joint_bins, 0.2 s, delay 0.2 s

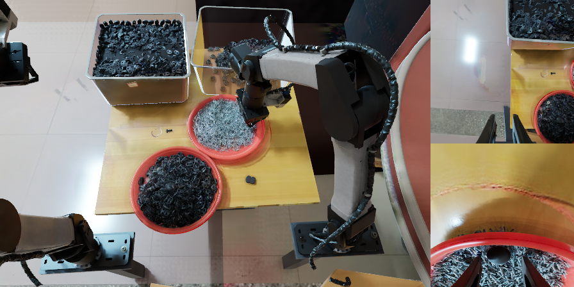R joints 27 118 83 -50 1 104, 358 -123 29, 8 2 -100, -97 -23 -9, 44. L joints 14 77 98 -83 7 10, 277 347 314, 48 -1 -88, 2 -100 2, 20. Camera -121 5 714, 50 -3 -87, -6 -100 0

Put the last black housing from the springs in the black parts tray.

128 129 127 130 128 128 122 128 128 128 128 128 128 56
